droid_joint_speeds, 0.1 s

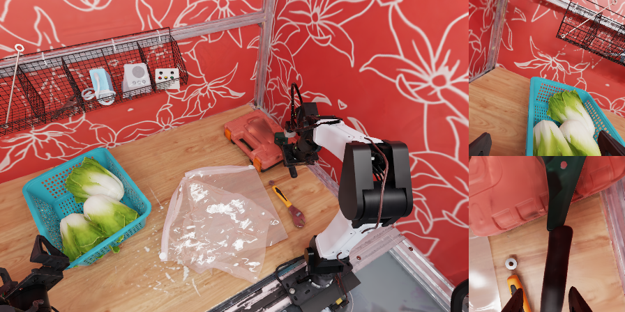R joints -24 88 60 -44 -3 -7, 302 -427 99, 32 -7 -94, -29 -96 -3, 41. L joints -15 37 10 25 -24 -21, 284 293 214, 99 15 -2, 15 -92 36, 94. Camera -88 2 742, 59 -32 -75, -47 -88 1

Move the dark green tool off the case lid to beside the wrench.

[-0.01, 0.10, 0.09, 0.02, 0.00, 0.09, 0.56, 0.00, 0.00, 0.00, 0.00, 0.00, 0.00, 0.00]
